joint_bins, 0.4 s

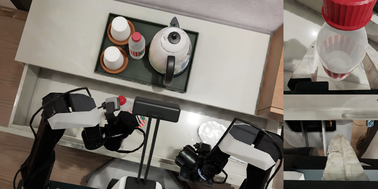R joints 61 99 -18 -2 -17 64, 57 -185 304, -24 4 -97, -8 -100 -2, 0. L joints -61 108 -25 -58 47 -51, 259 76 342, 63 -17 -76, 27 -86 42, 58. Camera 129 13 1596, 16 3 -99, 17 -99 0

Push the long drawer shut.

117 155 137 89 130 117 0 130 106 148 86 128 213 43
